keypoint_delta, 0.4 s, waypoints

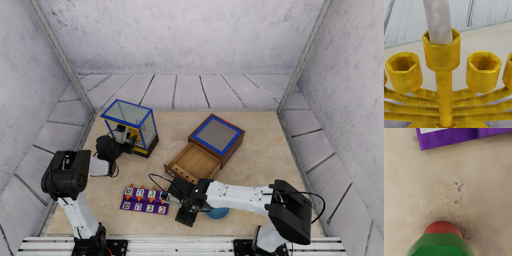R -28 819 267, -24 97 9, 31 -1 95, 77. L -301 784 619, 36 25 90, 93 1 -37, 38. Camera 879, 0 76 65, 100 0 0

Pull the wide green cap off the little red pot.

R501513498502500490501502500 L478498443507506494499506499
